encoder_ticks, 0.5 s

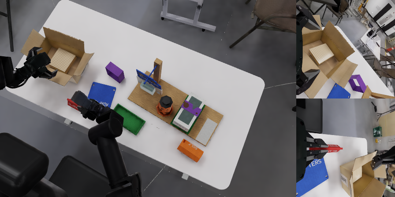R joints -20 -10 48 -95 16 38 56, 358 129 88, -1 71 -70, 100 1 0, 8. L joints -24 77 -46 -122 60 39 29, 462 343 178, 75 3 -66, -37 -82 -45, 106. Camera 188 -314 1340, 27 15 -95, 49 -87 0
1818,1937,2594,973,2230,2478,2681,8,1780,2921,1525,663,2726,2492,2378,106

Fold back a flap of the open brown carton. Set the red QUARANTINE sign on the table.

1771,2013,2665,1052,2193,2508,2599,0,1754,2840,1575,754,2811,2565,2373,107
